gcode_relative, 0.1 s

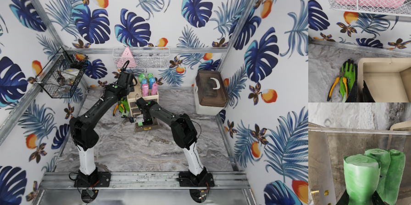R 357 4 65, 17 16 -97, 96 18 20, 27. L 521 129 274, 81 15 -57, 18 -98 -1, 8. Camera -116 -58 886, 62 0 -78, 0 -100 0

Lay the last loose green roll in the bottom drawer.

T1 G91 G1 X0.9 Y0.6 Z0.1 A0.0 B-0.2 C-0.1 S42.8
T2 G91 G1 X0.0 Y0.0 Z0.0 A0.0 B0.0 C0.0 S0.0
